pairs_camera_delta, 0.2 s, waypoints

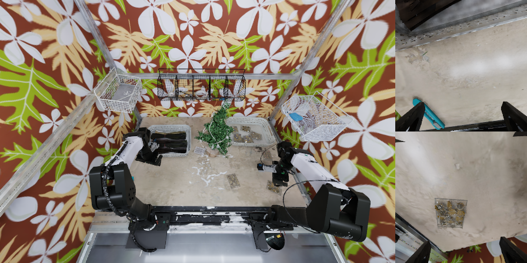R 446 261 715, 15 68 72, 35 -72 60, 86. L -273 186 753, -1 64 77, 97 19 -15, 90. Camera 800, 0 -63 -78

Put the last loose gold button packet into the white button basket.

R: position x=+2 y=+15 z=-13 rotation rx=-0.5 ry=+2.2 rz=-0.5 grip=+1 | L: position x=+0 y=+0 z=+0 rotation rx=+0.0 ry=+0.1 rz=+0.0 grip=+1
